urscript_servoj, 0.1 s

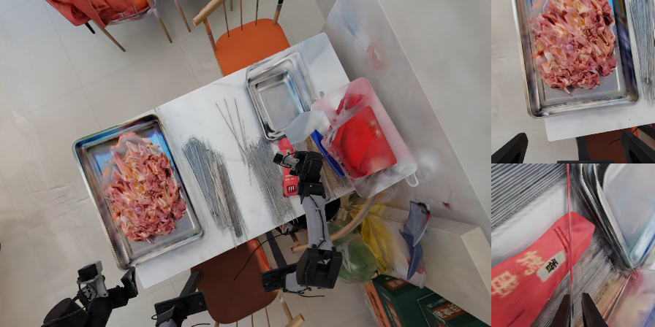R joints -23 119 78 -13 -7 -81, 484 -410 48, 58 -11 -80, 68 -48 56, 12. L joints 12 77 99 -85 7 11, 275 271 314, 44 -1 -90, -1 -100 1, 92. Camera 454 -176 1031, 5 -2 -100, -27 -96 0
servoj([-0.4001, 2.0832, 1.3688, -0.2214, -0.1176, -1.4075]) # right
rq_move(222) # right
servoj([0.2107, 1.3483, 1.7201, -1.4802, 0.1170, 0.1911]) # left
rq_move(0) # left

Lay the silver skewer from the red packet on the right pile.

servoj([-0.4060, 2.1658, 1.4208, -0.2119, -0.1186, -1.4094]) # right
rq_move(219) # right
